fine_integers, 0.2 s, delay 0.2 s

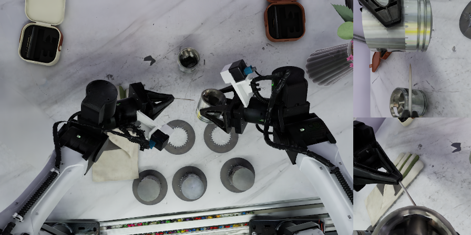R 340 -83 146, 18 86 -47, 65 -46 -60, 59. L 352 17 132, 29 -86 -41, -62 16 -77, 2. Camera 274 12 865, 5 -2 -100, -1 -100 2
34038,-8267,14586,-20225,-6447,-6234,5884,35239,1705,13183,10916,-22924,16241,208

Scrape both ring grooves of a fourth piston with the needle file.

33684,-7785,15663,-19300,-6927,-6142,1875,34543,1156,13496,10270,-22775,16406,0
